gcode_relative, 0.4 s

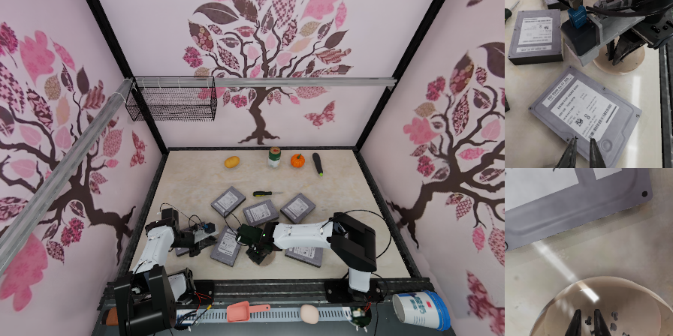R 143 45 16, 14 15 -98, 76 -65 1, 12. L 163 212 91, 17 -76 -63, -97 -23 1, 13. Camera -128 65 880, 64 -1 -77, -1 -100 0

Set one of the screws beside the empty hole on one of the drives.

T1 G91 G1 X0.2 Y0.9 Z2.4 A0.5 B-0.5 C0.0 S0.0
T2 G91 G1 X0.0 Y0.0 Z0.0 A0.0 B0.0 C0.0 S11.9
